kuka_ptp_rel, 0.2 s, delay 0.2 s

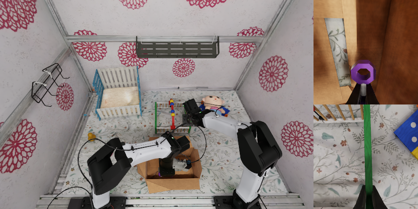R joints 26 110 73 -25 14 23, 424 -138 66, 53 -2 -85, 0 -100 2, 9. L joints -59 110 74 -62 12 29, 130 15 45, -22 1 -98, -98 -3 22, 9. Camera -57 52 803, 64 1 -77, -1 -100 -1

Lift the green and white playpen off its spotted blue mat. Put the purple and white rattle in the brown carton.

R: PTP_REL {A1 0.04, A2 -0.10, A3 -0.18, A4 0.07, A5 0.02, A6 0.03}
R: GRIP(0.0)
L: GRIP(0.0)
